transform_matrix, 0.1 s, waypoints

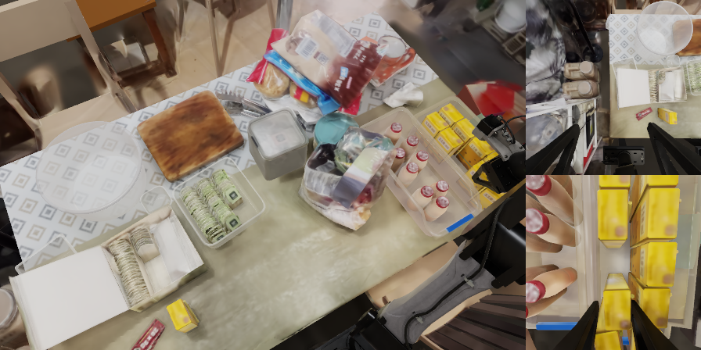R 161 -658 85, 34 0 -94, 1 -100 1, 42. L 280 291 306, 47 1 -88, 1 -100 -1, 92. Camera 76 -56 828, 38 -21 -90, -48 -88 0
right matrix: 0.939 0.010 0.345 0.161 0.012 -1.000 -0.001 -0.658 0.345 0.005 -0.939 0.085; gripper: 0.042
left matrix: 0.884 0.007 0.467 0.280 0.004 -1.000 0.008 0.291 0.467 -0.006 -0.884 0.306; gripper: 0.092

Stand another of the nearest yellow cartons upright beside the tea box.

right matrix: 0.943 0.010 0.333 0.161 0.005 -1.000 0.017 -0.657 0.333 -0.015 -0.943 0.078
